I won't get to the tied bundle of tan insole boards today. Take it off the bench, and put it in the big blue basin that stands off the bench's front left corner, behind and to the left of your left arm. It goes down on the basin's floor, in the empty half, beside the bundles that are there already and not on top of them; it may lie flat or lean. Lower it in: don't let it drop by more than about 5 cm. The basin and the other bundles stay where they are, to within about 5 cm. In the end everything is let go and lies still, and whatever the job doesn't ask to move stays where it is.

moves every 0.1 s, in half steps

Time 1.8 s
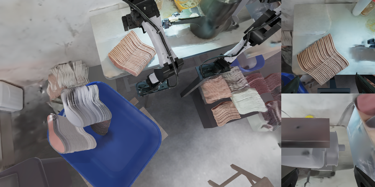C576 R678680443477555580596501527092 L496675387486587547596500528092

L512522498498488498500
L527546496497476495500
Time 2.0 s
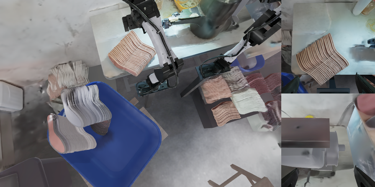C576 R678680443477555580596501527092 L497678387486588546596500529092

L548580491493454491500
L559598485494436489500
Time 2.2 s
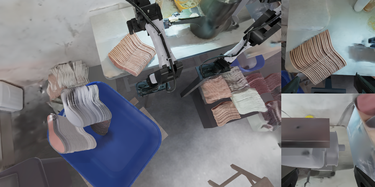C576 R678680443477555580596501527092 L503685387485589542594499535092

L560610481492420489500
L554612480494410489500
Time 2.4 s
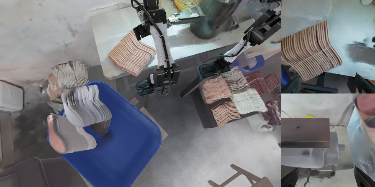C576 R678680443477555580596501527092 L509696385482592535587499549092

L551612484495406491500
L551612484497404491500
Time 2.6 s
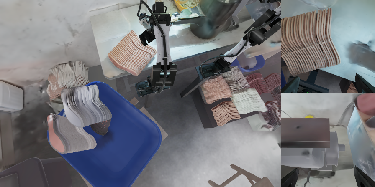C576 R678680443477555580596501527092 L515706384478594527576499565092

L555614486497404491500
L557618487495404491500
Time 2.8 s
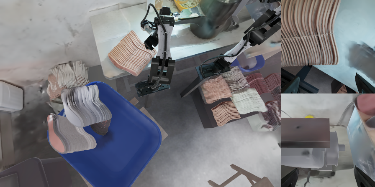C576 R678680443477555580596502527092 L520716382475595519561500579092

L552606490497412493500
L548594489499420494500
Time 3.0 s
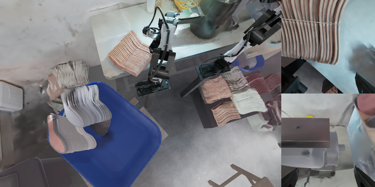C576 R678680443477555580596502527092 L525725382473596511545502589092

L536570491503436496500
L528552492503450496500
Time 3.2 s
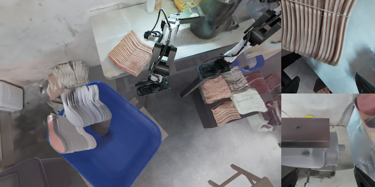C576 R678680443477555580596502527092 L528730381472596507531502595092

L517530495502468498500
L511516496500480498500
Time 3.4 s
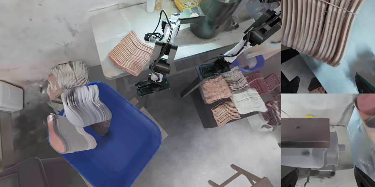C576 R678680443477555580596502527092 L529732381472596506523501597092

L507508497500490498500
L505508497
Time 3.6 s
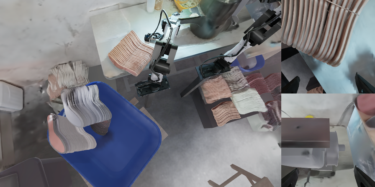C576 R678680443477555580596502527092 L529732381472596505521501598092

L505506497
L505506497
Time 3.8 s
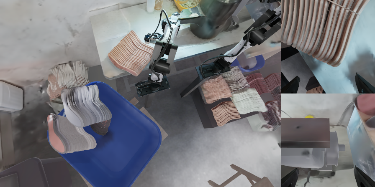C576 R678680443477555580596502527092 L529732381472596505520500598092

L505506497
L502506498
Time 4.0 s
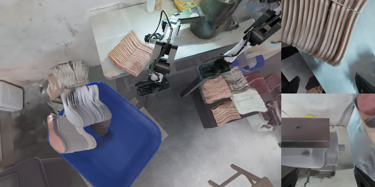C576 R678680443477555580596502527092 L529733380473596505520501598092

L502504498
hold
